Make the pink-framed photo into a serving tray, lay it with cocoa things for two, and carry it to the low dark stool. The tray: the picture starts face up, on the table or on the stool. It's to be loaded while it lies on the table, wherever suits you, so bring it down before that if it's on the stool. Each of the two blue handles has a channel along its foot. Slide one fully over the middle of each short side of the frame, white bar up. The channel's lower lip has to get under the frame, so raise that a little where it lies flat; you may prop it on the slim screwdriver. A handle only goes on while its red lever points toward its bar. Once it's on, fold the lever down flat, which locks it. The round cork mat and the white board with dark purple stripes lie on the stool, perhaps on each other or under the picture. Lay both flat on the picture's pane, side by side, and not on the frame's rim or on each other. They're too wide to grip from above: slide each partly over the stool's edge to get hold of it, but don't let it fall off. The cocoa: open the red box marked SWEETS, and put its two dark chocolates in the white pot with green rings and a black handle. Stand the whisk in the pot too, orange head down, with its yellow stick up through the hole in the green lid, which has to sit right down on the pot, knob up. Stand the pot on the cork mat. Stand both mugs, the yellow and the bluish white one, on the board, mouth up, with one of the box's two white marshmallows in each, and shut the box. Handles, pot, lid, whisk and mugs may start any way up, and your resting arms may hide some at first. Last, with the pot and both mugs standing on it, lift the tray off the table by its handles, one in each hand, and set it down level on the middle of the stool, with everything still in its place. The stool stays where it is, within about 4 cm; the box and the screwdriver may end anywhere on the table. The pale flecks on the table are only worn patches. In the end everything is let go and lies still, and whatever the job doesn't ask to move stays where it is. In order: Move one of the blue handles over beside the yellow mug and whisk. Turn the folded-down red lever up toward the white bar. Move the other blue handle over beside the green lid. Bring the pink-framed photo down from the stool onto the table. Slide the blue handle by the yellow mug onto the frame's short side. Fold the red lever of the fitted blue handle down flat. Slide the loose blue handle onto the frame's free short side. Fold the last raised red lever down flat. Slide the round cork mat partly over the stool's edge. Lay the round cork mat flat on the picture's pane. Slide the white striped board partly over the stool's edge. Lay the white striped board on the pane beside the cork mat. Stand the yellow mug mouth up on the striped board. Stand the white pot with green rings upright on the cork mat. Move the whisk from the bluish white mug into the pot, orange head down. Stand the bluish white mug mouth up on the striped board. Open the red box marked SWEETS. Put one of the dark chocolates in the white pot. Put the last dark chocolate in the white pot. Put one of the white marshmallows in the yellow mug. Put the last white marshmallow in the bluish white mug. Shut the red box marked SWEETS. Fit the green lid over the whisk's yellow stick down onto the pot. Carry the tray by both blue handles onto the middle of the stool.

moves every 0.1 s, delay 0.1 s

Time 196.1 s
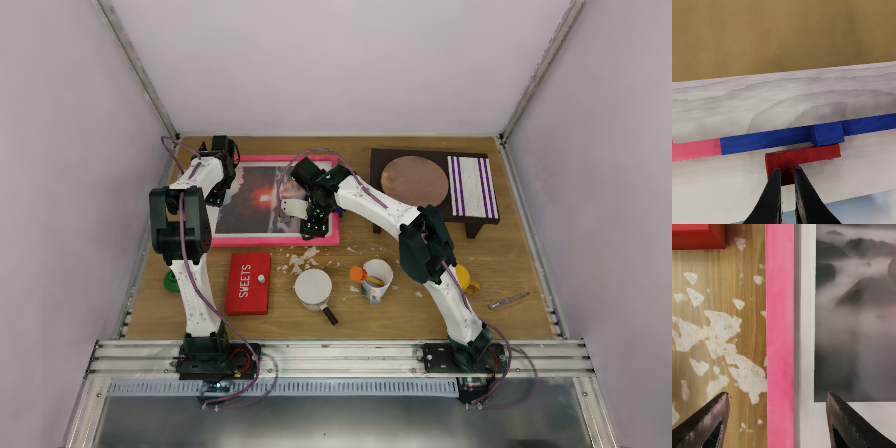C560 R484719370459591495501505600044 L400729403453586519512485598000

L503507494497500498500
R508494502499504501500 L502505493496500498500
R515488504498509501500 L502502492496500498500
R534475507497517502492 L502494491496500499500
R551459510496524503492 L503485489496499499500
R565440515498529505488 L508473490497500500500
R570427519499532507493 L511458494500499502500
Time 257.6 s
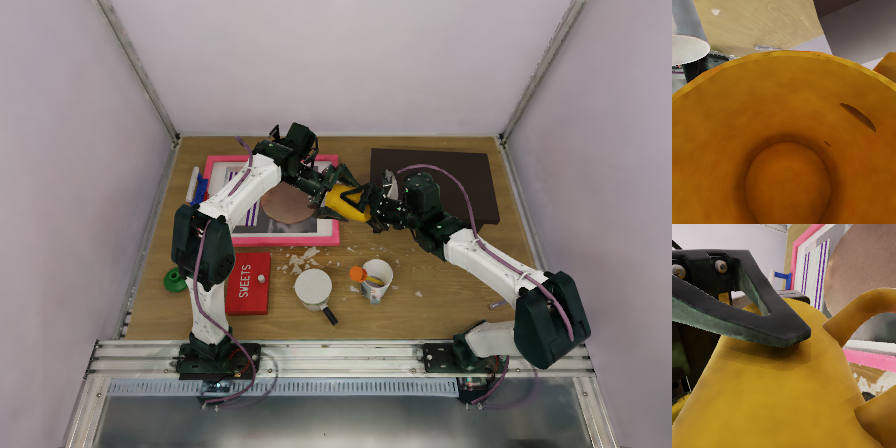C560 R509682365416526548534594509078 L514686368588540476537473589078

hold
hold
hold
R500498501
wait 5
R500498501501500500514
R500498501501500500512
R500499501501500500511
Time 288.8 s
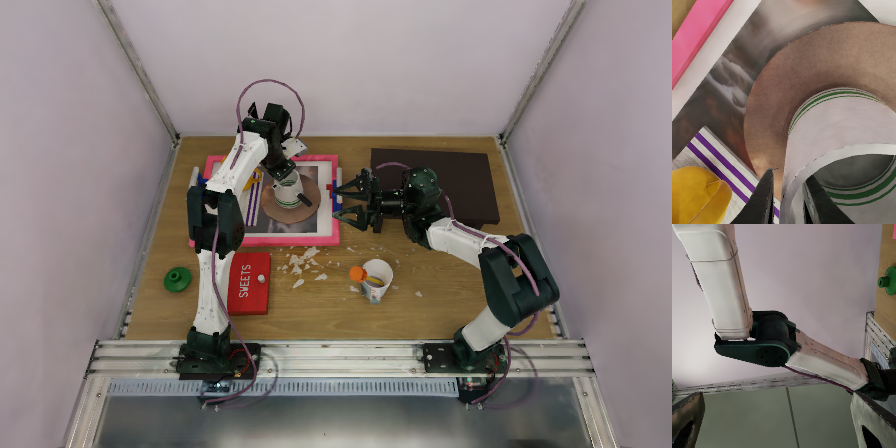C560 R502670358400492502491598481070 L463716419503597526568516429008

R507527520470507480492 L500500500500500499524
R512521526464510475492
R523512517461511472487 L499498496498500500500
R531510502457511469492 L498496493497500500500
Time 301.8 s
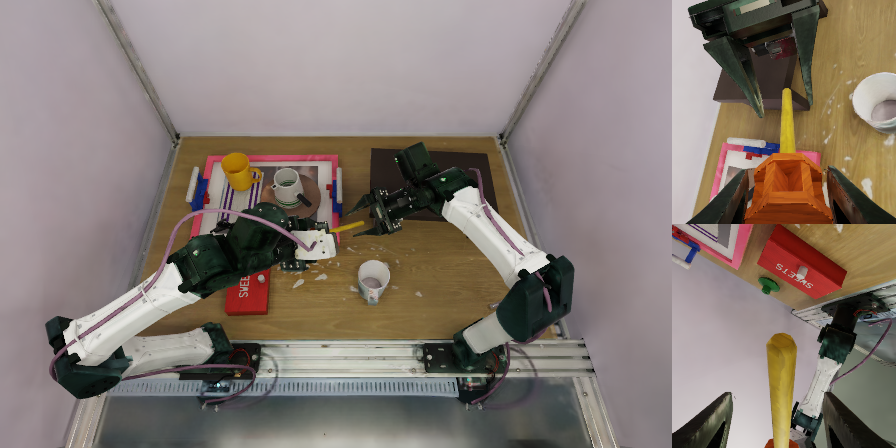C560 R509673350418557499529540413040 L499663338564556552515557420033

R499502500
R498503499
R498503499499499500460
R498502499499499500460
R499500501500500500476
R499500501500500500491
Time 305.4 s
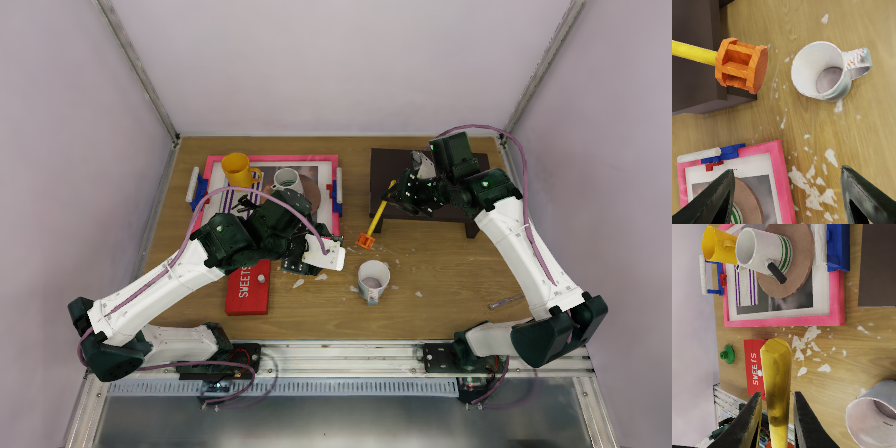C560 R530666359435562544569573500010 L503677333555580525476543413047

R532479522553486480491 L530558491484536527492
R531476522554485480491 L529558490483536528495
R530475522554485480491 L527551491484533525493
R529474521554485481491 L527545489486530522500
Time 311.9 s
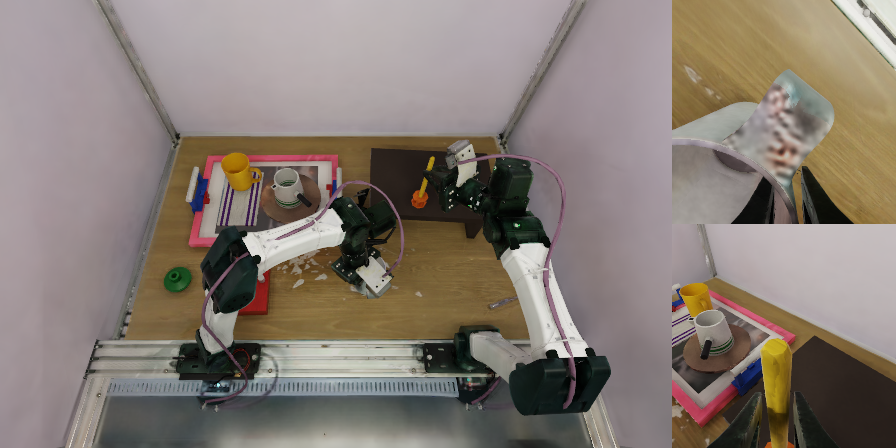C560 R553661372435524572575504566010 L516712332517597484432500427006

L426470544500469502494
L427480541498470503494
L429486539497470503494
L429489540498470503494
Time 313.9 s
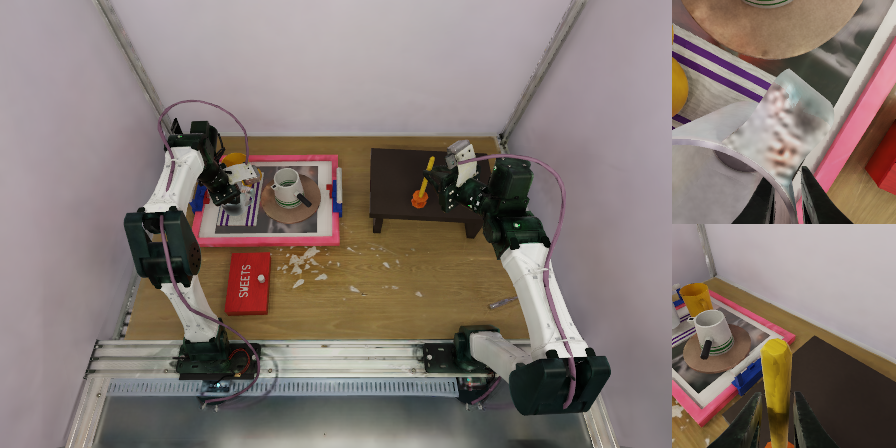C560 R553661372435524572575504566010 L436709389518598511545501411006

L496508503
L496508502
L496508502
L496507501
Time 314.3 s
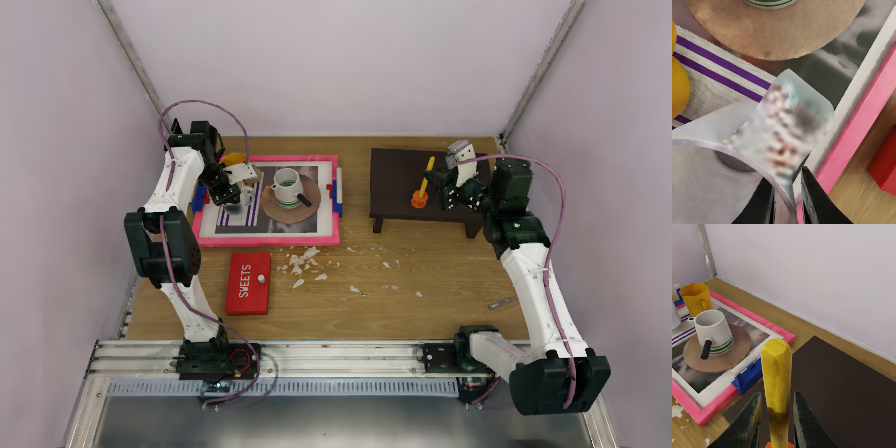C560 R553661372435524572575504566010 L436709390518598511545502411006

L498506501
L499503500
hold
hold
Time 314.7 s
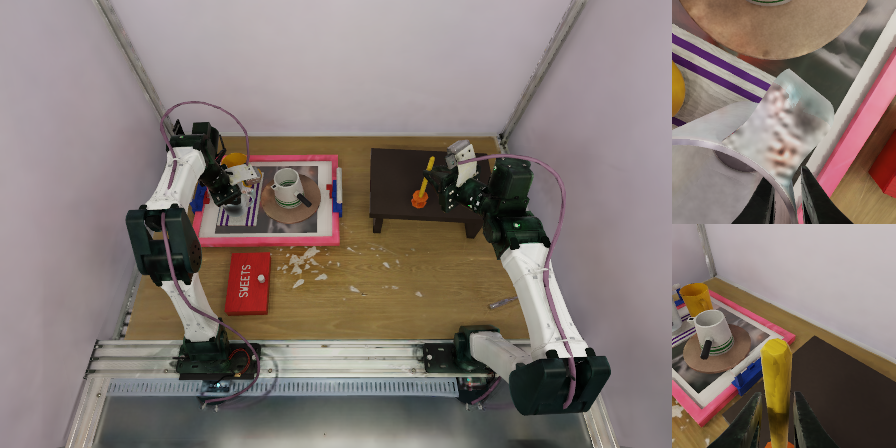C560 R553661372435524572575504566010 L436711390519598510545500411006

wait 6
L499501501
L499502503502500500495
L499507503
L500511503
L501513502
L501513502501500500495
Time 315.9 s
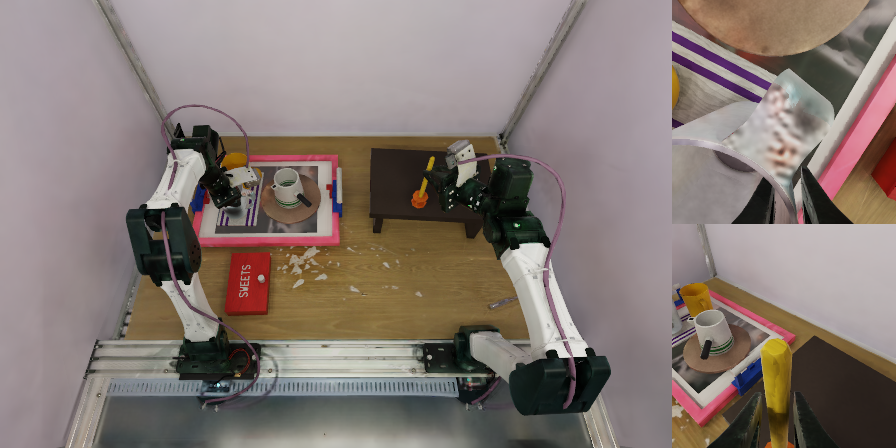C560 R553661372435524572575504566010 L436714390518598509546500411006

L501510502
L501506502
L501503503
L500501502
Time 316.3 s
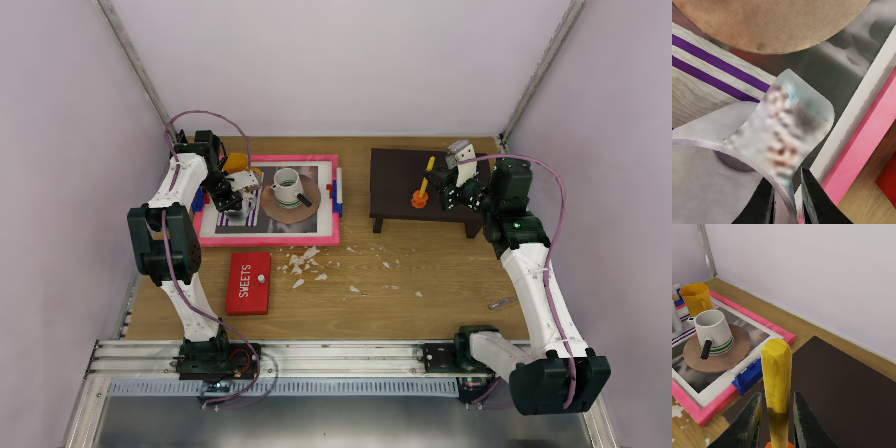C560 R553661372435524572575504566010 L436717389518598509546500411006

L501501502
L501500502
L501500502
L500500502
L500500502
L500500502
L501500502
L500500502
L500500502
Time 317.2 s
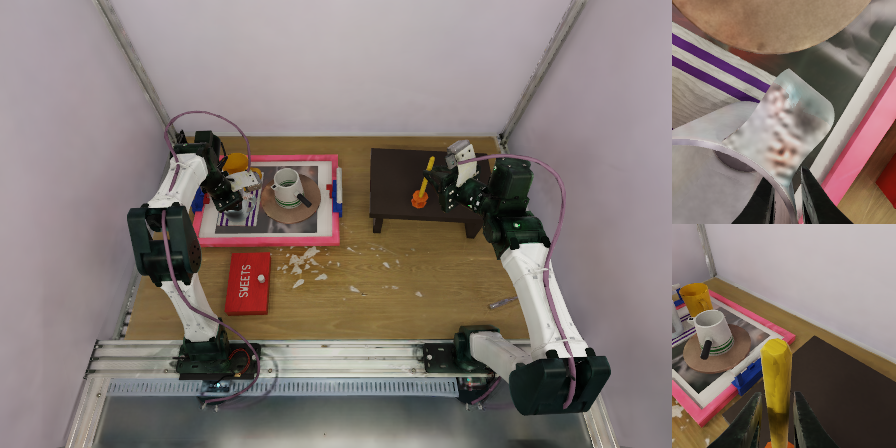C560 R553661372435524572575504566010 L436718389518598509546500411006

L500500502
L501500502
L500500502
L500500503
L500500502501500500528
L500500502500500500529
L501500501500500500524
L501499496
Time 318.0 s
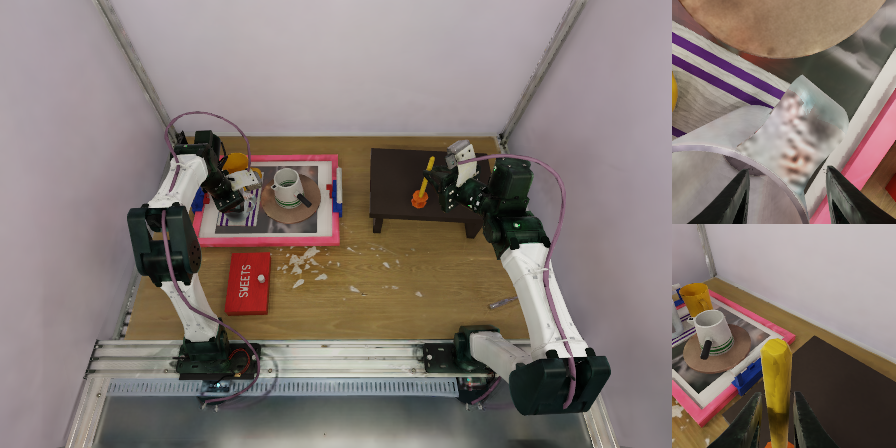C560 R553661372435524572575504566010 L436718391518598513546503411033

L501500494497500500500
L500500494497500500500
L500499495497500500500
L500497493496500500500
L499495491496500500500
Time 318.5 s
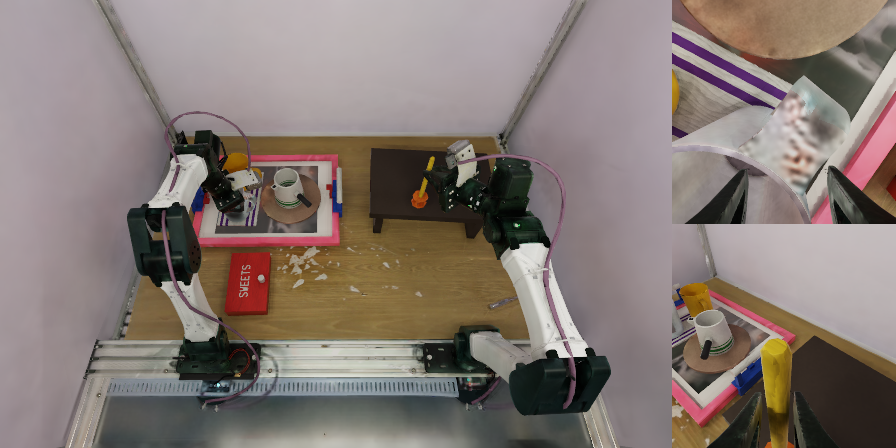C560 R553661372435524572575504566010 L436718391518598512546502411033

L498487490496500500500
L496480490496501500500
L495467495499500500500
L493457499502500500500
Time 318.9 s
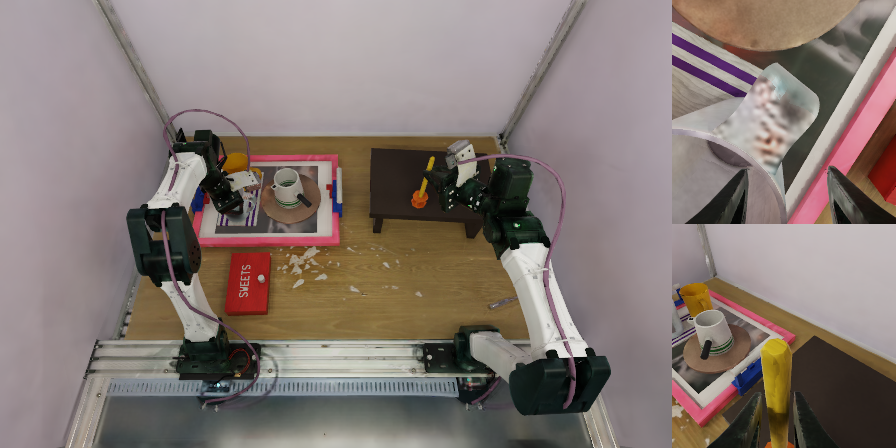C560 R553661372435524572575504566010 L436715388518598508546498411033

L493460503503498500500
L495465504504497500500
L498475499504490500500
L501480494505482500500
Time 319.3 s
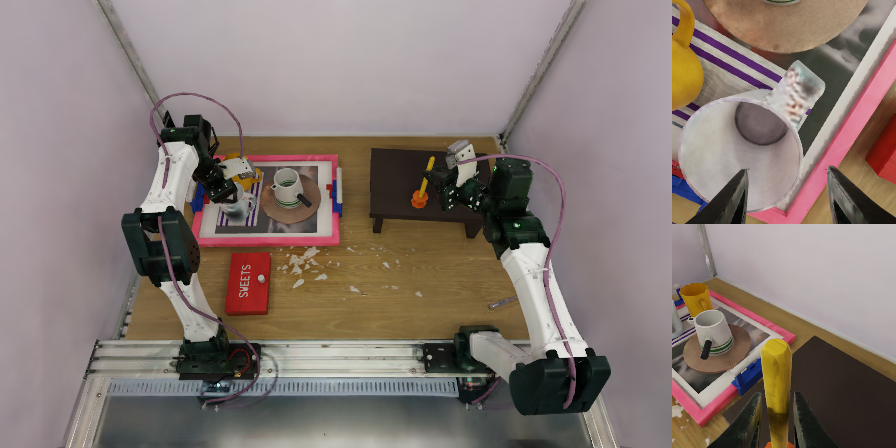C560 R553661372435524572575504566010 L434705390518598512548502412033

L506478480507469499500
L511472468510460499500
L516467461514452499500
L520466461517447498500
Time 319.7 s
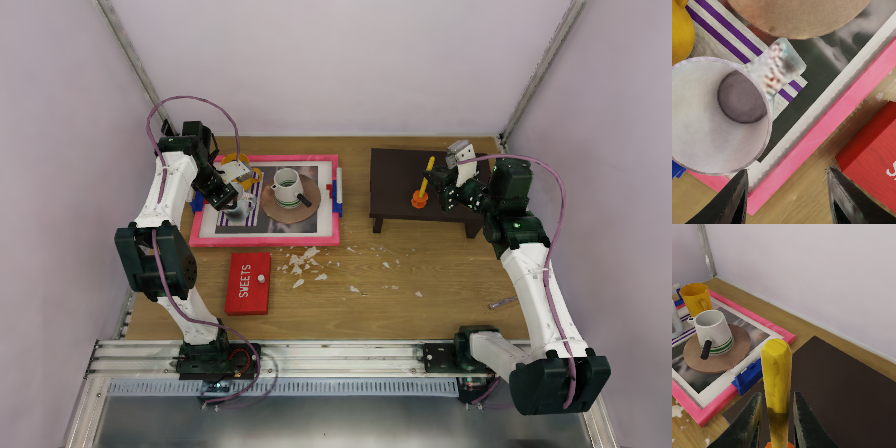C560 R553661372435524572575504566010 L434702382514598516569502427033

L518476462518443497500
L515486464517440497500
L513496465517438496500
L513501467518437495500
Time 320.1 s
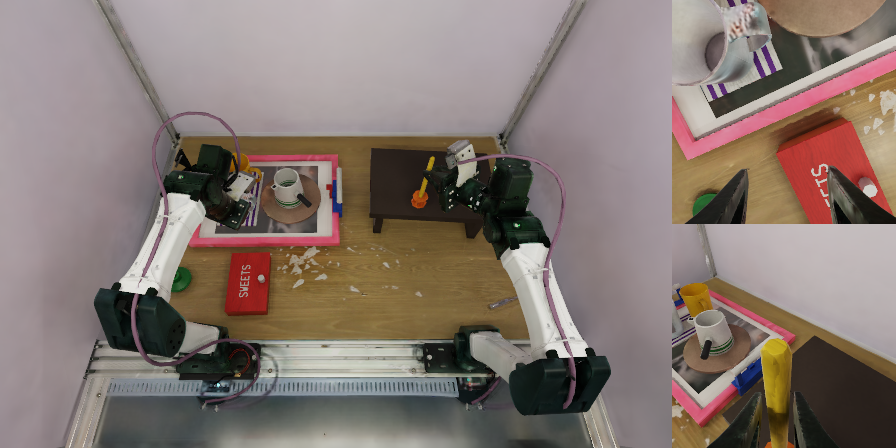C560 R553661372435524572575504566010 L441695367503595532593509465033

L513511466519436494500
L513517466520436493500
L513530463520437493500
L514540458519437494500
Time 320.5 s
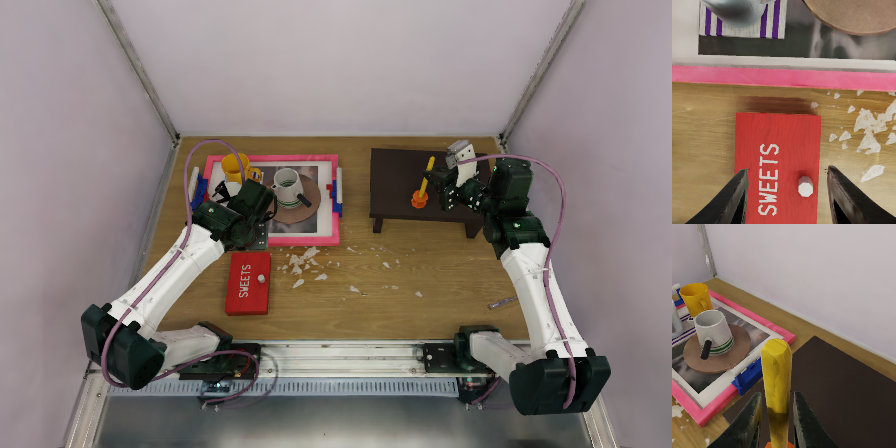C560 R553661372435524572575504566010 L448699355488591539599508512033

L513546456518441497500
L513550456516446500500
L509543464514455503500
L503533472513464504500
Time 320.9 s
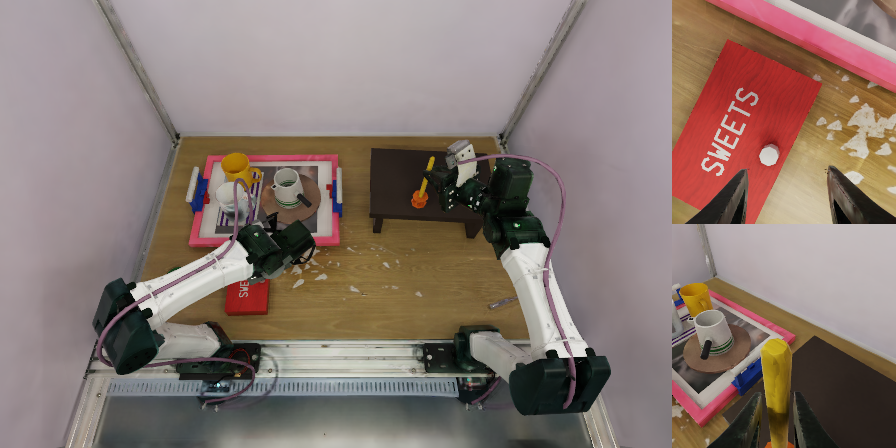C560 R553661372435524572575504566010 L455713341472588538584504554033

L496516486512474502500
L490502497511483501500
L488496502508490502500
L488496502506495504500
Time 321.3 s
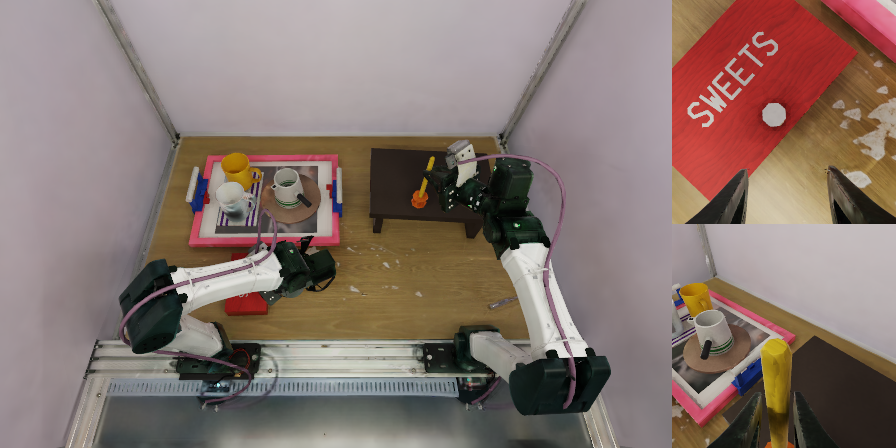C560 R553661372435524572575504566010 L456718336465586537572500569033

L489497502504497505500
L489497502504499505500
L490498501503500505500
L492499501501500504500
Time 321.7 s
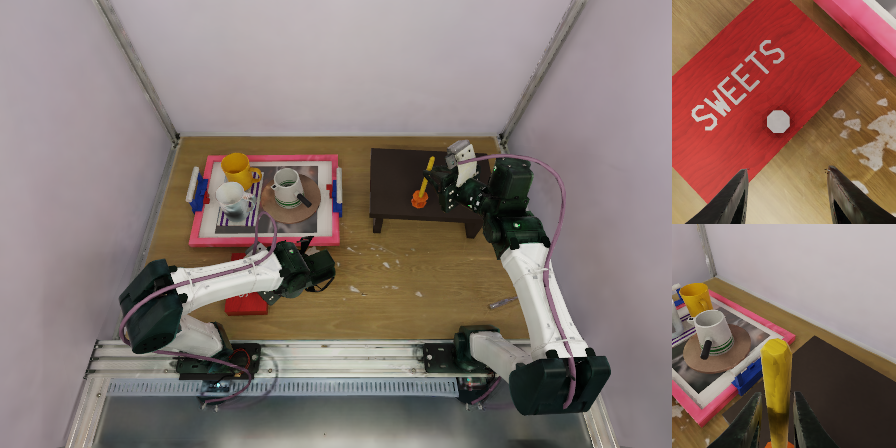C560 R553661372435524572575504566010 L454717337462584538569498572033

L496498501
hold
hold
hold
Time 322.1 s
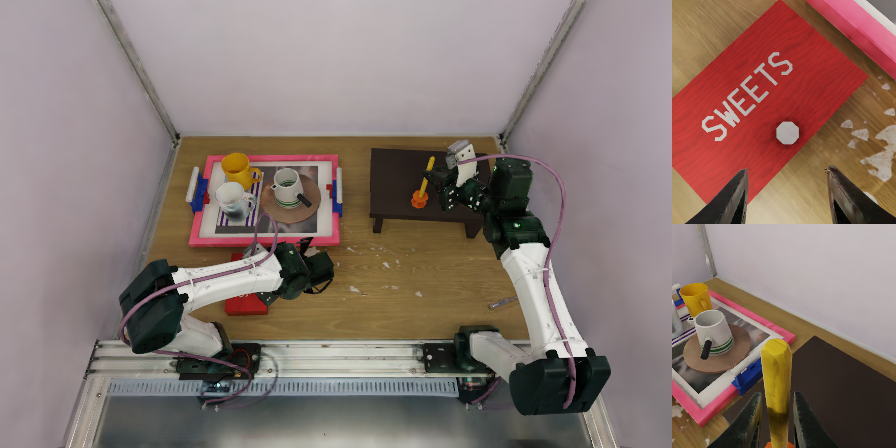C560 R553661372435524572575504566010 L453717337460583539570500572033

L502500500
L502500500
L502500500
L502500500
L502500500
L502500500
L502500500
L503503504501502498500
L505506508501503496500
L500513513501503496500
L493520515501502496500
L488524514
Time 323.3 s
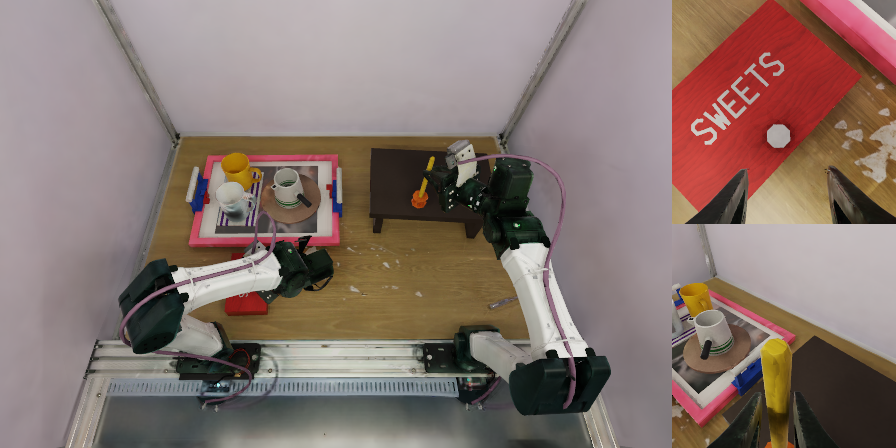C560 R553661372435524572575504566010 L453718339462584539570499571033

L489524514501501498500
L493521512502502498500
L494520510502501498500
L497516507
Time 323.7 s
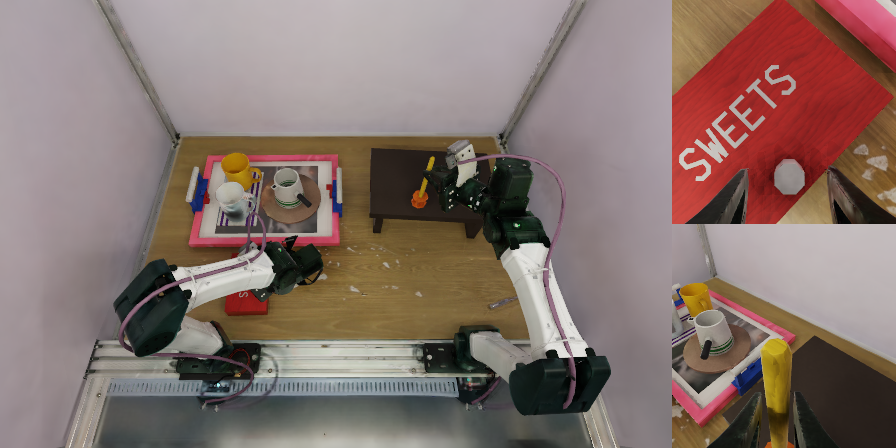C560 R553661372435524572575504566010 L448725341461584537569500572033

L499512505
L501507504
L500505503
L499504502
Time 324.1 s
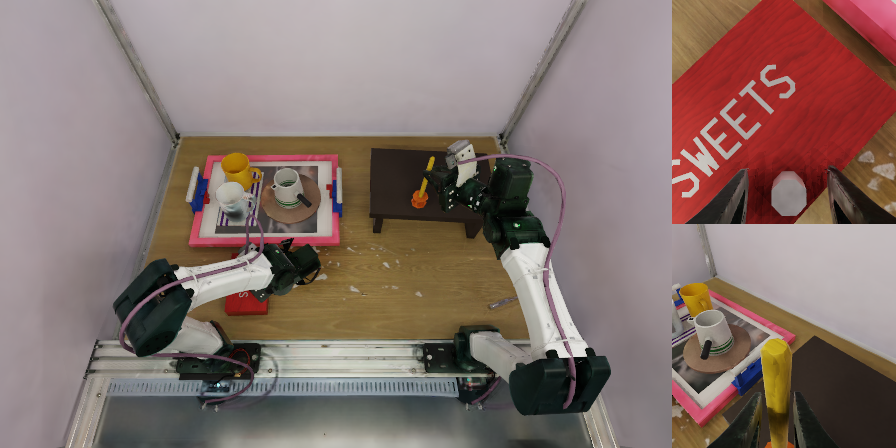C560 R553661372435524572575504566010 L447728342463585538570499572033

L499504502
L499504502501501501480
L499504502501501501480
L498503501501500501487
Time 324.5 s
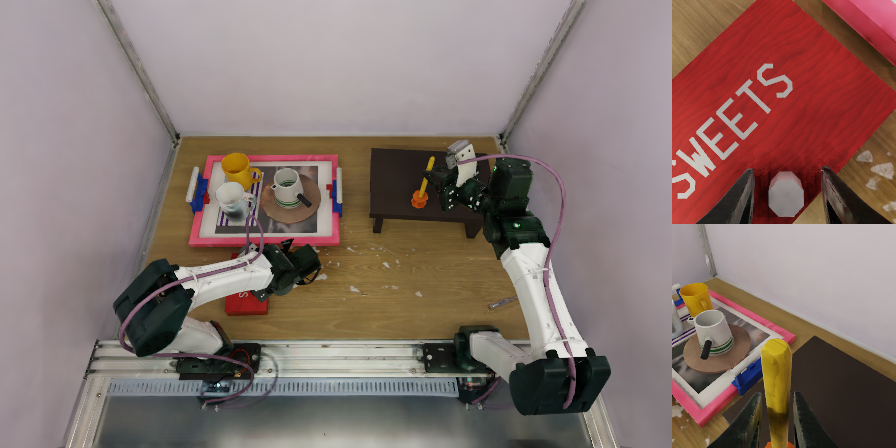C560 R553661372435524572575504566010 L448728342463585538570498571022

L499502502
L499502502
L499502501
L500502501500500500484
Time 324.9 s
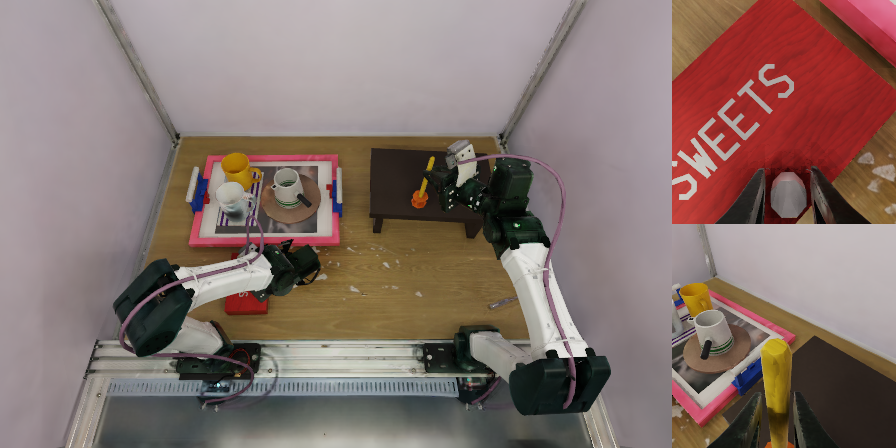C560 R553661372435524572575504566010 L447728342462584539570498571016

L500502500500500500484
L500502500500500500485
L499502499
L499502499
L499502499
L499502499
L499502499
L499502499
L499502499
L499502499
L499502499
L499502499
L500502499
L500502499
L499502499
L499502499
L500502499
L502498499498501495490
L505495499498502491490
L505491499498502484490
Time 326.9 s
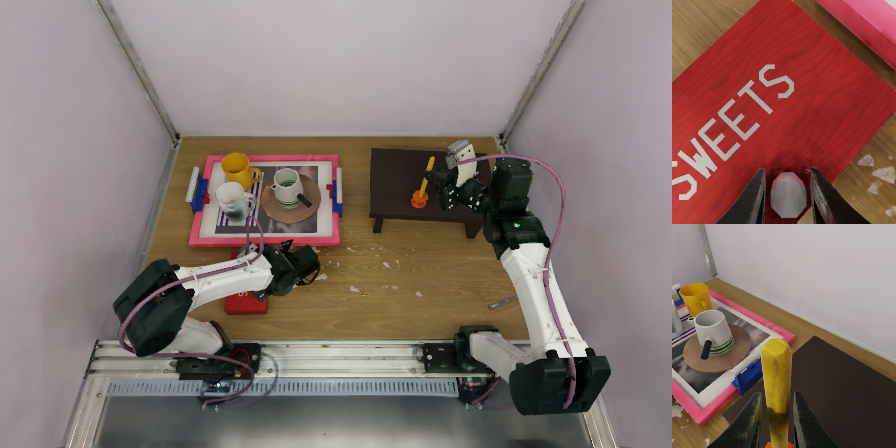C560 R553661372435524572575504566010 L447728343463584540571498571016

L507487497497502478490
L508484496497503473490
L508482495497505471490
L508481493496507468490
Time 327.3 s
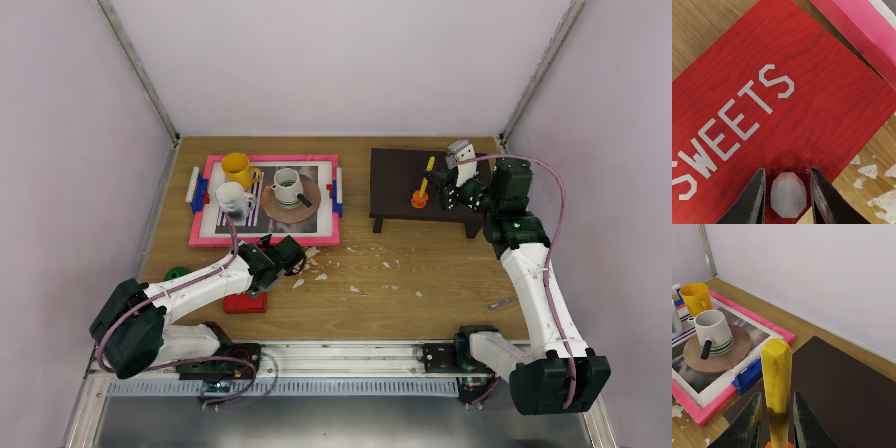C560 R553661372435524572575504566010 L445725343479589540568484571016

L507481492496508466490
L507480491496510464490
L507481490497512463490
L507481489498513463490
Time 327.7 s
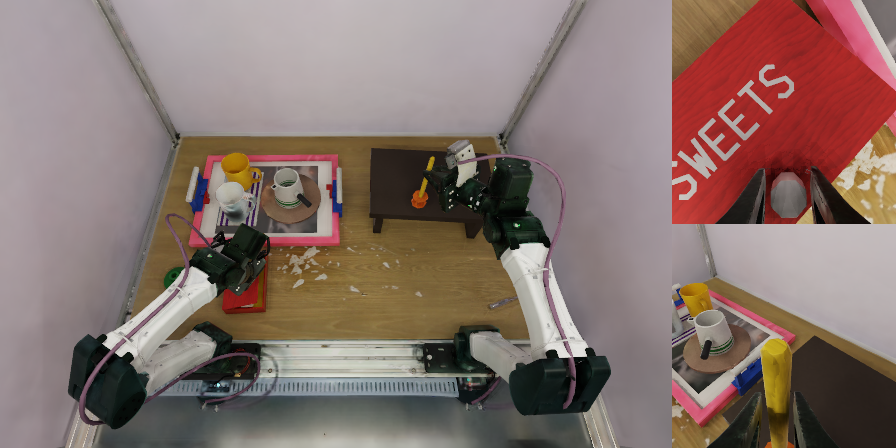C560 R553661372435524572575504566010 L443720344503591541560466572016

L506481489499514463490
L505483489500515464490
L503483489502515464490
L502483490503514466490
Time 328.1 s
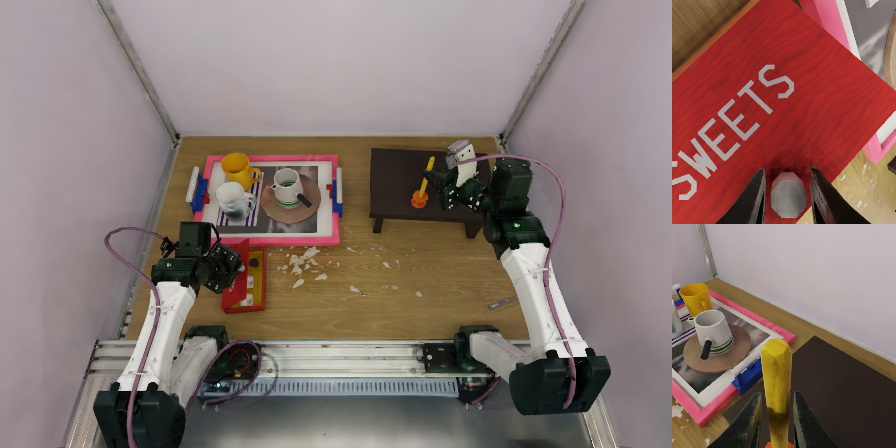C560 R553661372435524572575504566010 L437716344530585543544447572016

L503484491504514466490
L504486492504513467490
L503487493504511468490
L504488494503509470490
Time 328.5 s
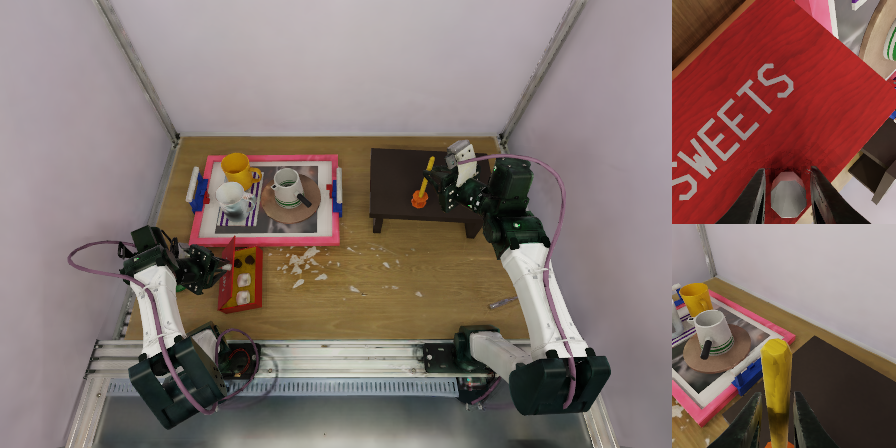C560 R553661372435524572575504566010 L431713343554571544527435571016

L504489495503507472490
L505490497503505476490
L505492497502503478490
L509492497501502484490
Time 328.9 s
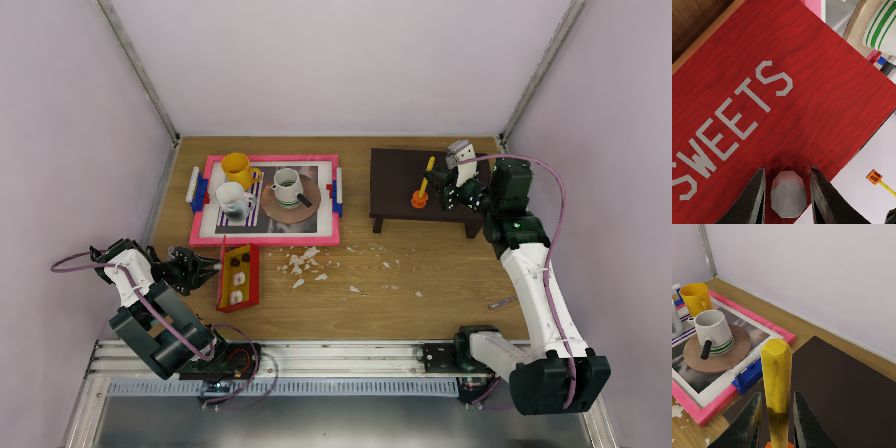C560 R553661372435524572575504566010 L428713343569557544514429569016

L510493496500502490490
L511493496500503493519
L511493496499502494519
L511493496499502494517
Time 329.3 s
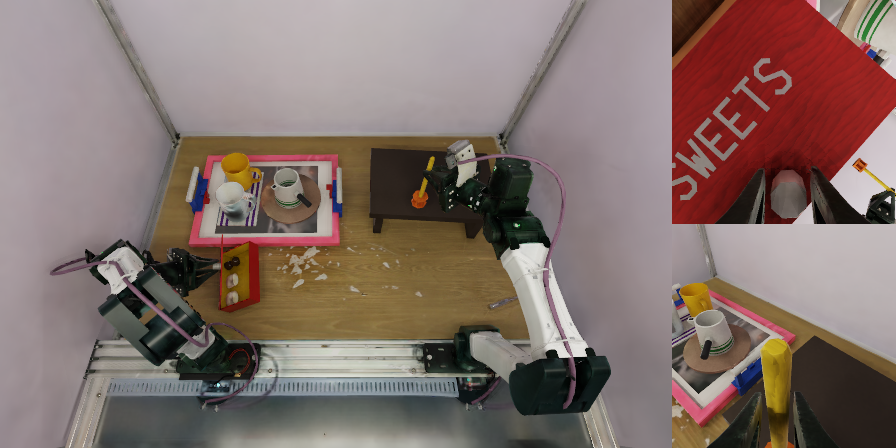C560 R553661372435524572575504566010 L428714343571555544512429569024

L510489499501501494500
L508488501502500495500
L506489503502500496500
L502487499502501496500
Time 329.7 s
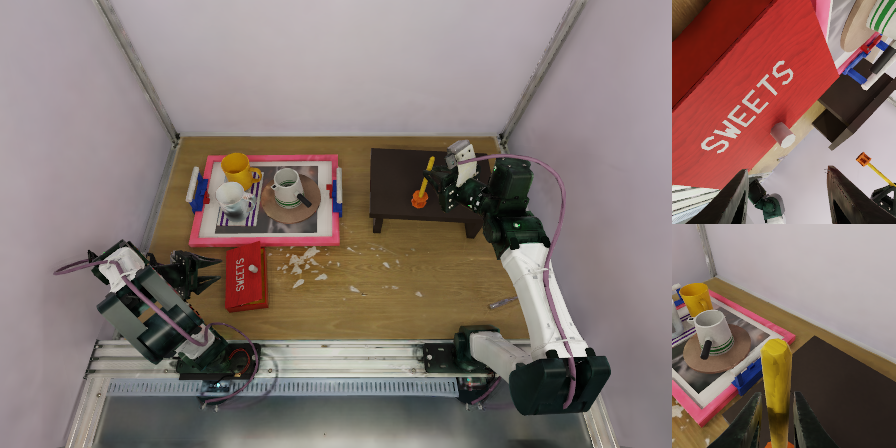C560 R553661372435524572575504566010 L430714341574553540511431571033

L499486494502502497500
L487482493503500499500
L476480493503498500500
L473483495502498501500
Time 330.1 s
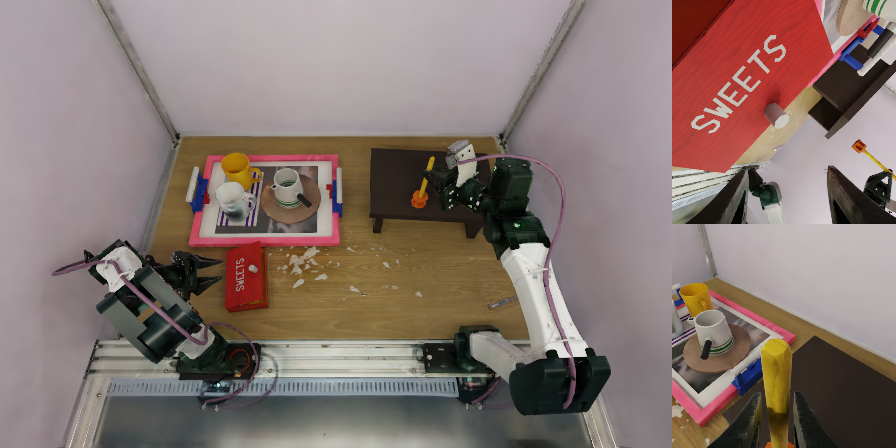C560 R553661372435524572575504566010 L430710340576550541509429570033

L478488494501500502500
L489495494
L494497494498502502500
L497498495497501501500
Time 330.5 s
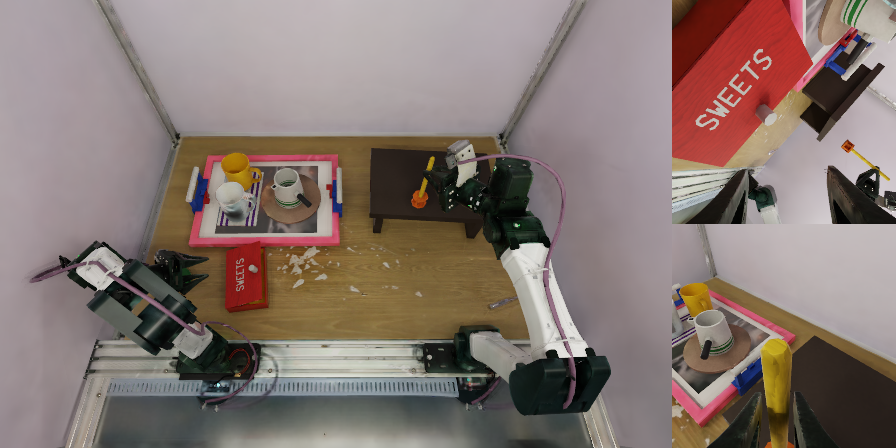C560 R553661372435524572575504566010 L424706339575549544509427567033

L497499496497501501500
L496499497
L496499497
L497499497
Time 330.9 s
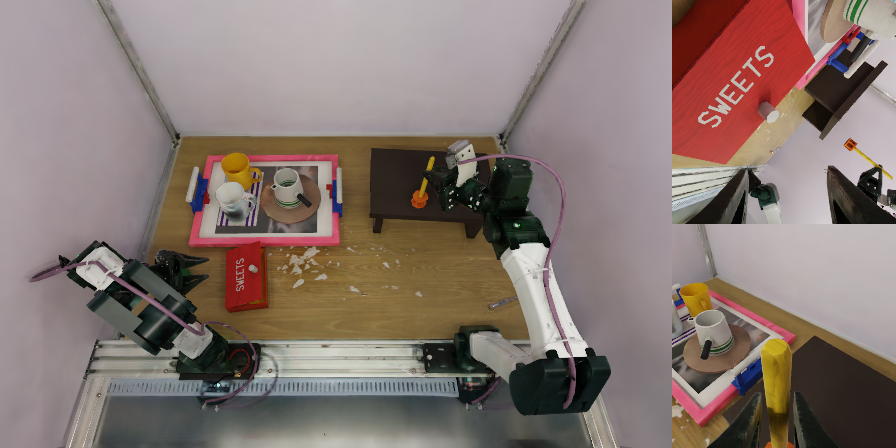C560 R553661372435524572575504566010 L424706339575550543510427568033

L499499497
L501499497
L501499498
L502498499
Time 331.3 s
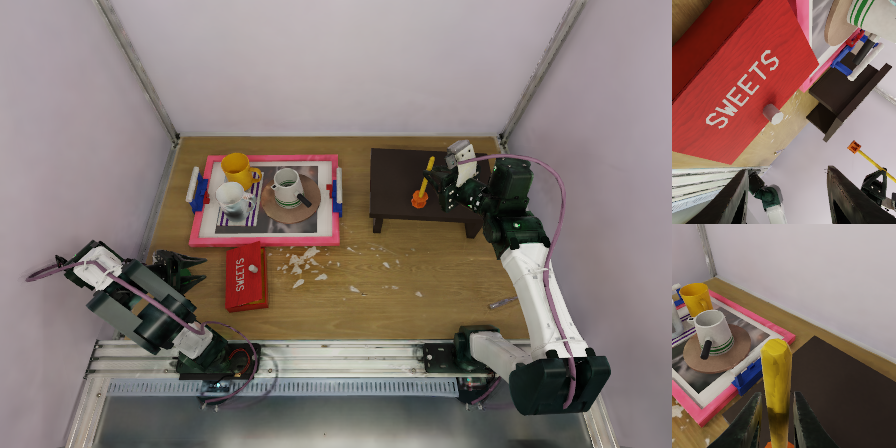C560 R553661372435524572575504566010 L423707338574552542511428568033

L502498499
L503497499
L503497499
L503497499
L503497499
L504497497501502502500
L506497496503505506500
L510494494507511514500
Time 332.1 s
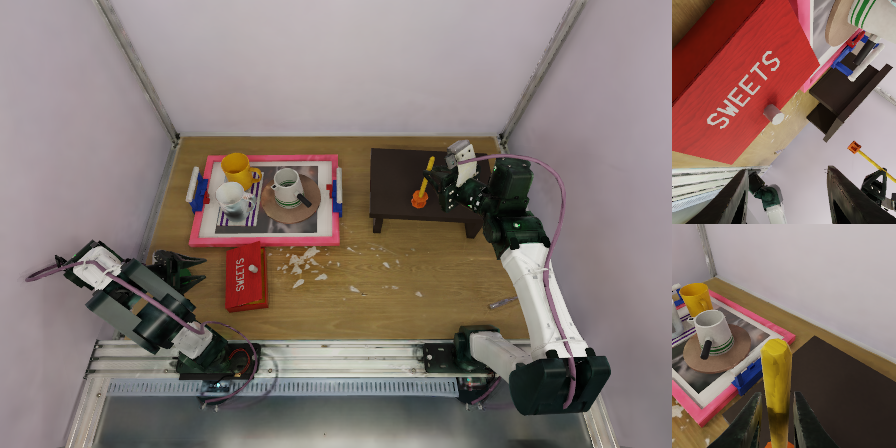C560 R553661372435524572575504566010 L423707338574552542512428568033

L513492492511516522500
L516492490514522527500
L515494489515525529500
L512498488514528528500
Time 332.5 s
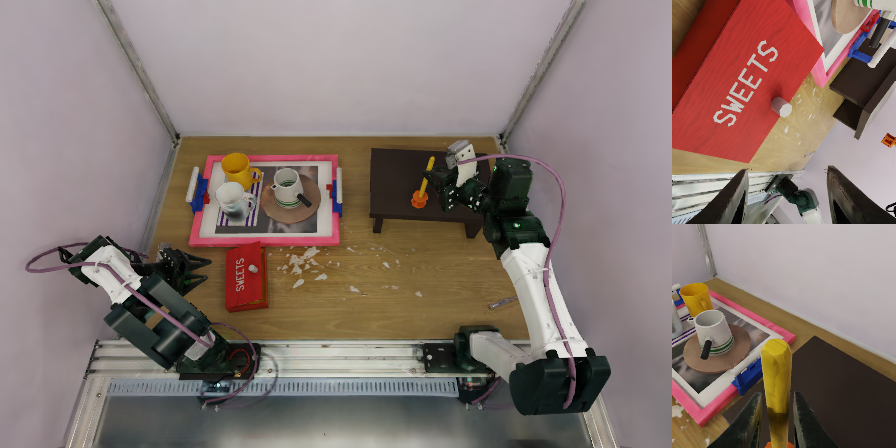C560 R553661372435524572575504566010 L427703336568563537539426555033

L509502489513530527500
L506505490512533526494
L504506491511534526494
L502507493510536526494
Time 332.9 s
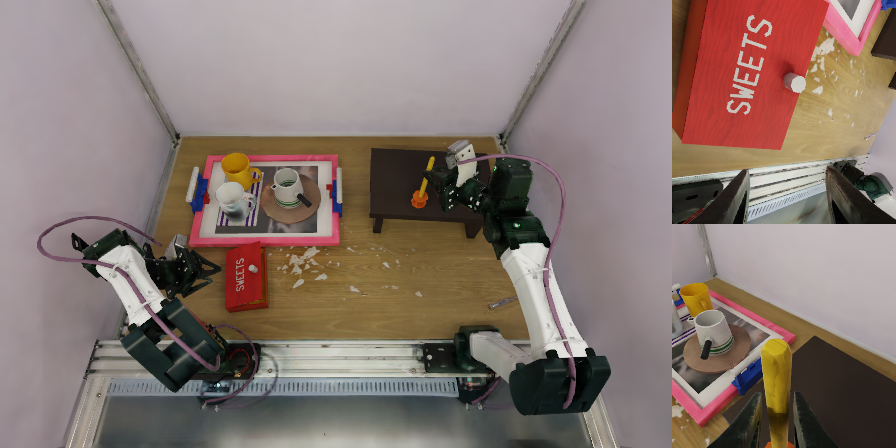C560 R553661372435524572575504566010 L432703333563573525565432535030

L500508494511536525500
L498509495510537524500
L496510497511537524500
L494510500510537523495
